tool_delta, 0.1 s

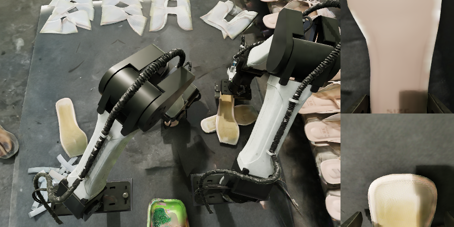R 265 730 310, -1 100 -3, 100 1 -9, 94. L 24 733 253, -2 94 35, 100 1 4, 68. Camera 749, 3 95 30, 100 -3 0

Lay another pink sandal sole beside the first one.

R500501503499502500500 L499498500501501500486
